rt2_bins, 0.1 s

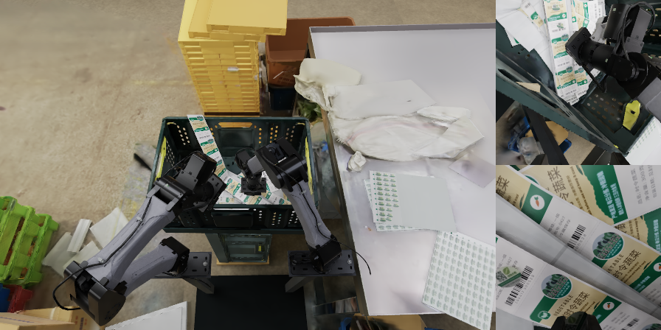R 321 -20 -117, 2 1 -100, -2 -100 -1, 16. L 189 90 214, 38 -35 -86, 63 -58 51, 45. Camera -158 1 1008, 48 0 -88, -1 -100 -1

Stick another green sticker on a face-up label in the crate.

0 128 128 129 128 128 128 219 128 128 128 128 128 128 130
